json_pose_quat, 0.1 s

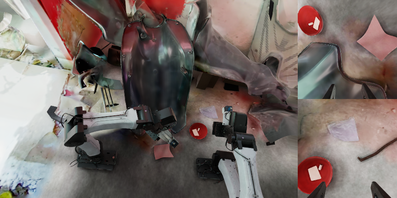R 178 -318 127, 56 -3 -82, -2 -100 2, 69. L 114 -19 158, 16 -35 -92, -70 62 -35, 40. Camera -198 40 990, 51 2 -86, 8 -100 2
{"right": {"position": [0.178, -0.318, 0.127], "rotation": [0.013, 0.955, -0.008, 0.296], "gripper": 0.069}, "left": {"position": [0.114, -0.019, 0.158], "rotation": [0.003, -0.387, 0.901, -0.195], "gripper": 0.040}}

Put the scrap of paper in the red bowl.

{"right": {"position": [0.168, -0.333, 0.150], "rotation": [0.007, 0.953, -0.007, 0.302], "gripper": 0.070}, "left": {"rotation": [0.003, -0.387, 0.901, -0.194]}}
